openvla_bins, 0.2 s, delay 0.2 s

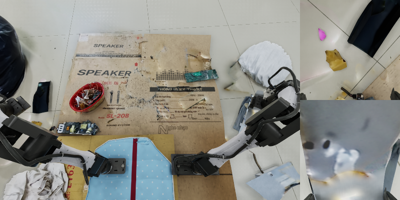R 576 56 814, 12 37 92, 86 42 -28, 74. L -609 56 698, -28 10 95, 70 -66 28, 92. Camera 834, -1 -40 -92

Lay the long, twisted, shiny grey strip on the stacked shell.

128 128 127 128 128 128 94 128 128 128 128 128 128 254
